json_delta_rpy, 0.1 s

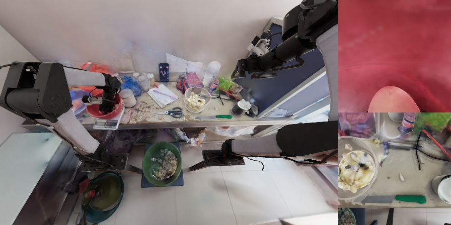R 279 -354 313, 51 0 -86, -1 -100 -1, 92. L 291 383 48, -9 51 -86, 99 13 -2, 42. Camera -85 -1 555, 58 -4 -82, -4 -100 2

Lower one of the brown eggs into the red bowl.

{"left": {"grip": 0.41}}
